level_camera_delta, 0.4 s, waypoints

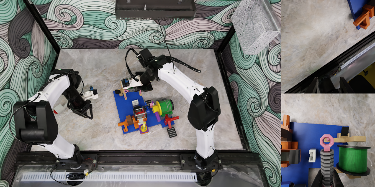R -18 734 425, -48 88 -1, -31 -16 94, 16. L -251 770 288, 32 87 -38, 83 -45 -32, 36. Camera 890, 1 88 48, 100 -1 0

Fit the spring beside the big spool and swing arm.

R511517511496506487484 L443514508502523517501
